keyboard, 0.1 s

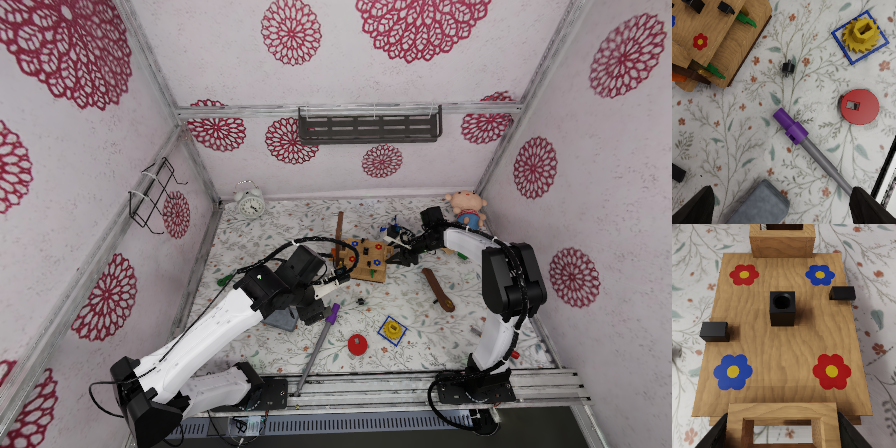R 173 789 527, -75 65 13, 18 1 98, 54. L -45 673 318, 36 87 32, 37 18 -91, 79. Camera 891, -1 77 64, 100 1 0

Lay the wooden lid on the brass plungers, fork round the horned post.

R> a1 r1 x41 L> x1
